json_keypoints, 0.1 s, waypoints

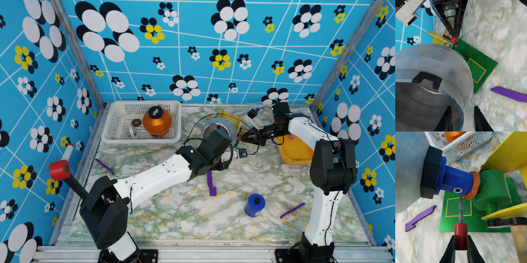R 443 -132 119, 11 82 -56, 86 -36 -36, 15. L 327 -4 194, 66 -31 -68, -74 -14 -66, 29. Camera -126 86 876, 62 -2 -78, -1 -100 2
{"right": {"points": [429.2, -230.4, 185.6, 427.6, -125.3, 125.1, 457.9, -138.0, 112.5]}, "left": {"points": [248.0, 33.8, 275.4, 309.0, -7.3, 177.5, 345.5, -0.5, 209.7]}}

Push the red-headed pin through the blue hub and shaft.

{"right": {"points": [425.6, -228.9, 193.1, 431.9, -126.7, 129.8, 449.3, -133.8, 123.1]}, "left": {"points": [247.7, 33.5, 275.9, 308.6, -8.0, 178.0, 345.6, -1.0, 210.7]}}
